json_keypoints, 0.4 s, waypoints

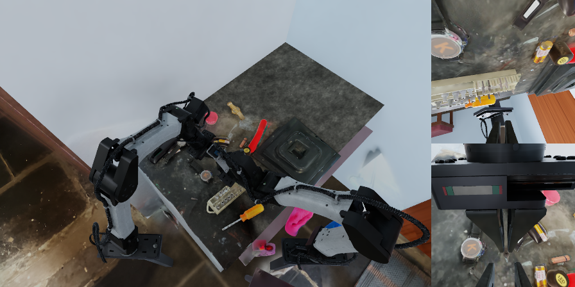R 264 6 144, 63 52 -58, 75 -62 25, 19. L 293 30 119, -17 -55 -82, 76 -61 25, 5. Camera -107 -3 936, 49 3 -87, 3 -100 -2
{"right": {"points": [188.5, -56.5, 213.2, 249.0, 18.6, 139.1, 278.3, -5.7, 148.7]}, "left": {"points": [314.0, 96.0, 216.8, 302.7, 22.2, 122.0, 283.9, 37.4, 115.7]}}

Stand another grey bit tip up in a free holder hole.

{"right": {"points": [197.9, -50.4, 199.4, 255.9, 25.9, 124.4, 286.4, 1.5, 134.0]}, "left": {"points": [313.3, 97.2, 217.2, 299.3, 25.4, 121.5, 284.2, 37.6, 116.6]}}
